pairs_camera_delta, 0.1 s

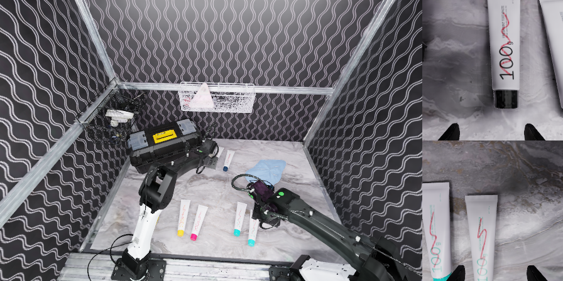R 218 324 722, 6 54 84, 94 25 -23, 54. L -8 124 978, 17 21 96, 94 24 -22, 54. Camera 838, 1 -70 -71

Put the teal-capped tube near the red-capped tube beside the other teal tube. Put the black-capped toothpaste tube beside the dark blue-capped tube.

R: position x=+4 y=+5 z=+3 rotation rx=-1.9 ry=-0.9 rz=-2.0 grip=+1 | L: position x=-4 y=-17 z=-20 rotation rx=+4.0 ry=+0.2 rz=-2.1 grip=+1
